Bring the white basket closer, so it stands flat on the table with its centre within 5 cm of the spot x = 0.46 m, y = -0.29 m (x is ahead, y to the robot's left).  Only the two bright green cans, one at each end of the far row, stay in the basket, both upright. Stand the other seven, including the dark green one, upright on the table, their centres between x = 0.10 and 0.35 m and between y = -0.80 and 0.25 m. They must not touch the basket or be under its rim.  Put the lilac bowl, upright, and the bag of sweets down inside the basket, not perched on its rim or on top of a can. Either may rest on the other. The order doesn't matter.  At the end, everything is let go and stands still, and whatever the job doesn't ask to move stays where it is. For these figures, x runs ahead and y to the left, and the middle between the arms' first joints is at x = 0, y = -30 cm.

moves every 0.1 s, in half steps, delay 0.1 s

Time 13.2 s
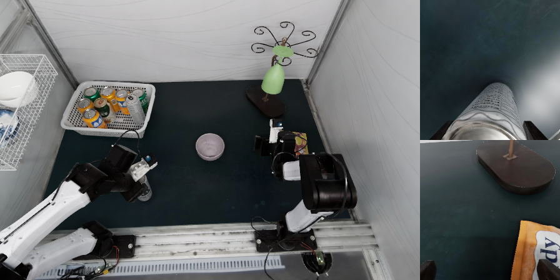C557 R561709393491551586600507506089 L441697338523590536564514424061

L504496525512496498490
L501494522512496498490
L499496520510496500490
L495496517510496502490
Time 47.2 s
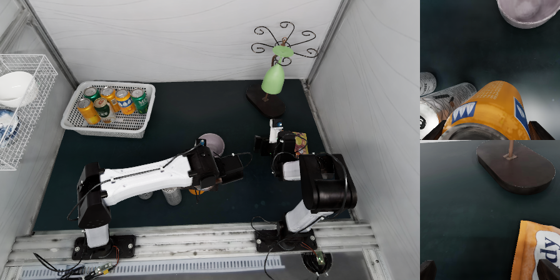C557 R562709393491551586600507506089 L490687334486589543598518495070

L519534485510500502490
L511532492510498500490
L509532491510498500490
L507528493508500499490
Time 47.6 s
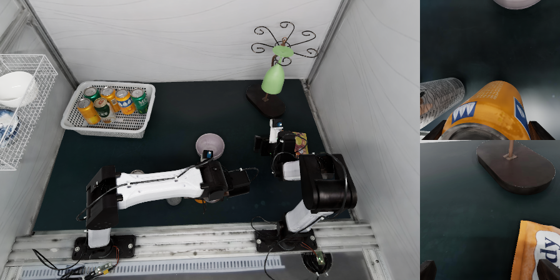C557 R562709393491551586600507506089 L493695332485589543598519494070

L507520497508500499490
L502512502510498498490
L499508504510498500490
L496504501508498499490
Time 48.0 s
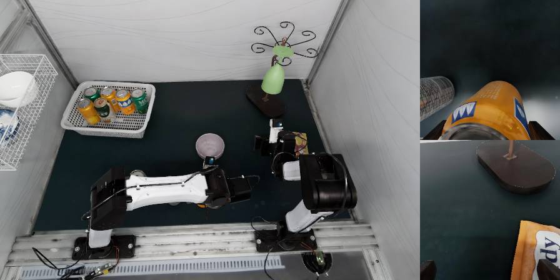C557 R562709393491551586600507506089 L495702330485589543598519494070

L495500503508500501490
L493498503508500501490
L493500503508500501490
L493500503508500501490
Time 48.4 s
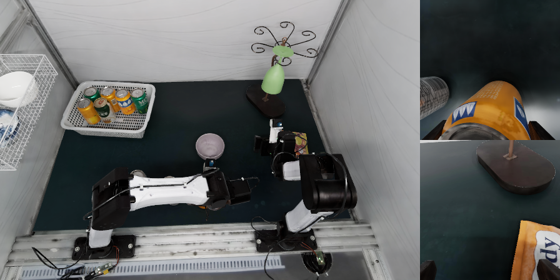C557 R562709393491551586600507506089 L495705330486589543598518495070

L491500503508500501490
L491500503508500501490
L492500501506500501490
L492500501
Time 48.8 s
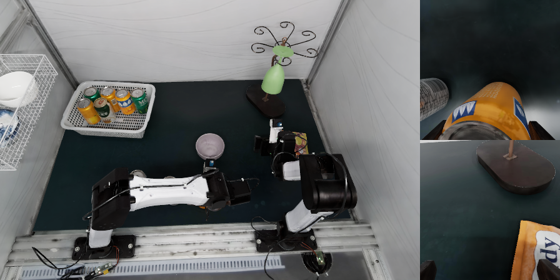C557 R562709393491551586600507506089 L495705331486588545598518494070

L492500499
L492500499
L492500499
L492500499
L492498499
L492500499
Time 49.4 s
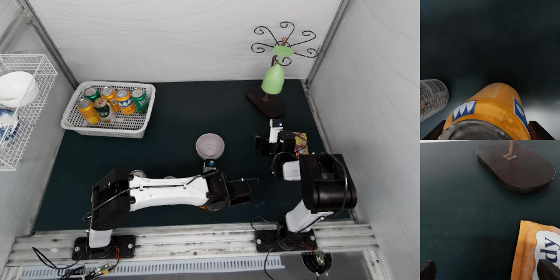C557 R562709393491551586600507506089 L495705331486588546598518494070

L492500499
L492500499
L492500499
L494498499502498502516
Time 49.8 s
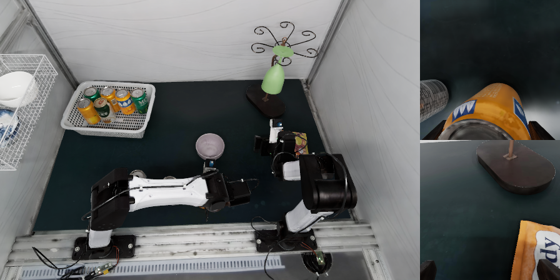C557 R562709393491551586600507506089 L495705331487588546598518494070

L498498500502498502516
L498498500502498502514
L500496502
L497456491
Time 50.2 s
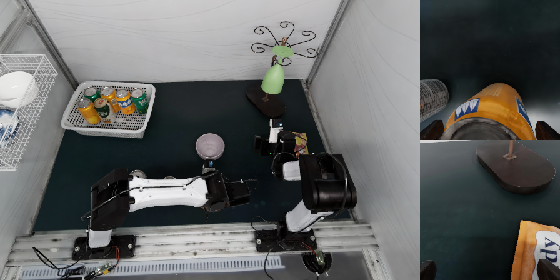C557 R562709393491551586600507506089 L495705331486588546598518495085

L495416481
L475382494502496502500
L453362513502492500500
L424384535502486500500
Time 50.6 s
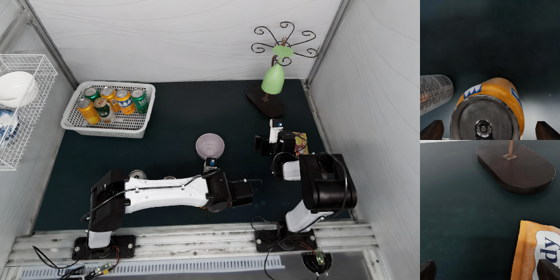C557 R562709393491551586600507506089 L495695329486588546598518495085

L411406551504484501500
L410428559504484501500
L435454539504490503500
L437466539503494505500
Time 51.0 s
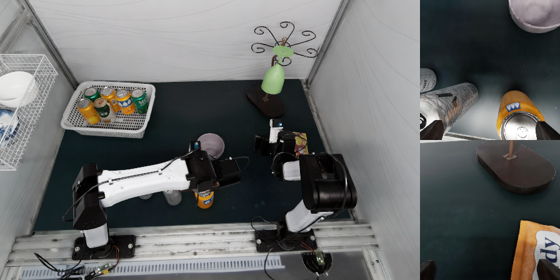C557 R562709393491551586600507506089 L485686337484588545599515506085

L434470544504496503500
L425468555504494501500
L444464548507496497500
L450466549509496497500
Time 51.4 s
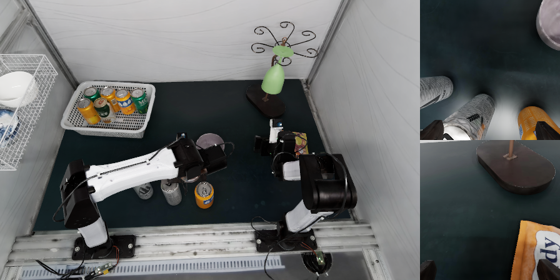C557 R562709393491551586600507506089 L475685343479588543598517512085

L448474551509498497500
L436478559507496497500
L448474551507496497500
L452470551509498495500
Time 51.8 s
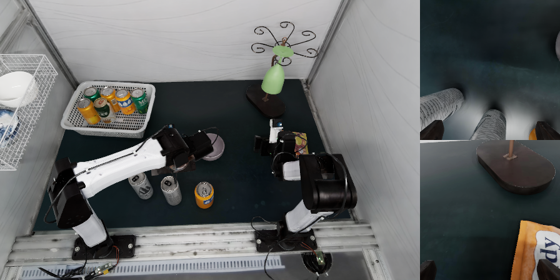C557 R562709393491551586600507506089 L464684352477588542597516519085

L450472551509498495500
L438476557509496497500
L452472549509496497500
L454474548507498495500
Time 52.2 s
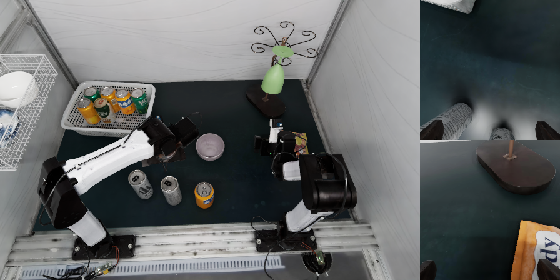C557 R562709393491551586600507506089 L457684359476587543596515523085

L452474551507498495500
L440476558507496495500
L452474545507496495500
L457476544507498495500
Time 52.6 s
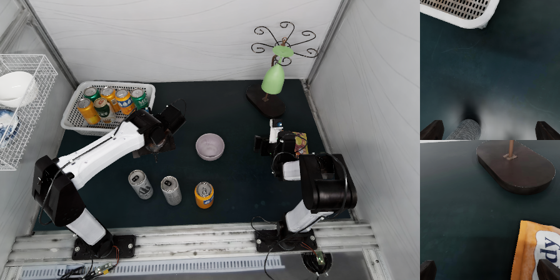C557 R562709393491551586600507506089 L447684366473587542595515529085

L456476548507498493500
L446478558507496493500
L456478548507496493500
L460480548507498493500
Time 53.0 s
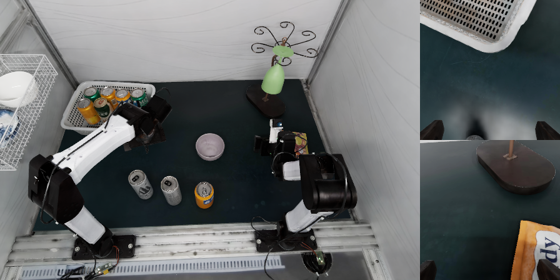C557 R562709393491551586600507506089 L437684374472587541592514536085

L459482554507498493500
L451484567507496493500
L461484557507496495500
L464484561509498495500
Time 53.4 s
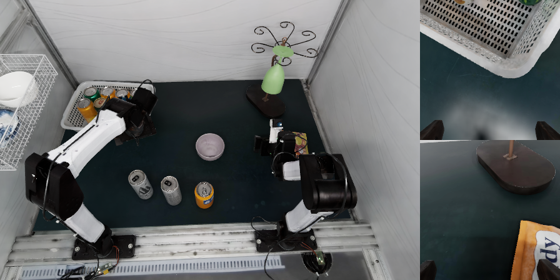C557 R562709393491551586600507506089 L429685379471587540591512540085

L462482563509498493500
L452482575511496494500
L462480565511496494500
L462482563511496496500
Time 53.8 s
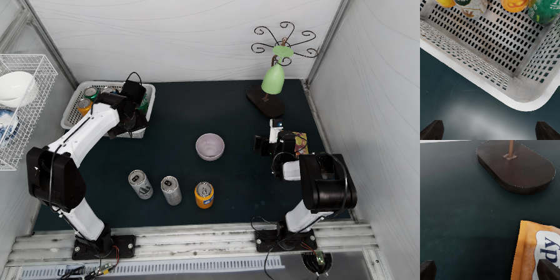C557 R562709393491551586600507506089 L421686387470587539589511545085

L461482567509498495500
L450484577511496494500
L458484562511496496500
L456484560509496495500
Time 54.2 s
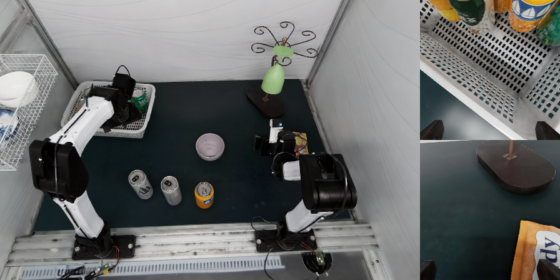C557 R562709393491551586600507506089 L412688395469587538586509550085

L457482566511496496500
L447482579511494496500
L457486558509496495500
L453486557509496497500
